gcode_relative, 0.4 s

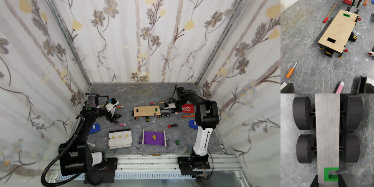R 386 -230 37, -2 26 -96, 100 7 0, 23. L 304 217 177, 41 -70 -58, -86 -51 0, 94. Camera -127 63 893, 64 -2 -77, -1 -100 1

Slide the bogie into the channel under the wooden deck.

T1 G91 G1 X0.0 Y6.1 Z-0.4 A0.0 B0.0 C0.0 S9.5
